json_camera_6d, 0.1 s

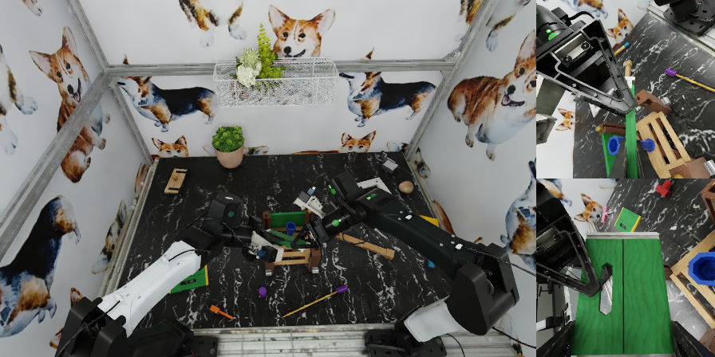R 87 171 750, -80 52 31, 39 3 92, 86. L 31 167 735, 89 19 40, -24 97 6, 8. Camera 891, -1 -64 -76
{"right": {"position": [0.087, 0.171, 0.750], "rotation": [-0.465, -0.856, 0.226, 0.385, 0.033, 0.922], "gripper": 0.086}, "left": {"position": [0.031, 0.167, 0.735], "rotation": [0.380, 0.150, -0.913, -0.238, 0.970, 0.060], "gripper": 0.008}}

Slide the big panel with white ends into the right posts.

{"right": {"position": [0.086, 0.171, 0.750], "rotation": [-0.466, -0.856, 0.224, 0.385, 0.032, 0.922], "gripper": 0.044}, "left": {"position": [0.031, 0.167, 0.735], "rotation": [0.381, 0.148, -0.913, -0.238, 0.970, 0.058], "gripper": 0.000}}
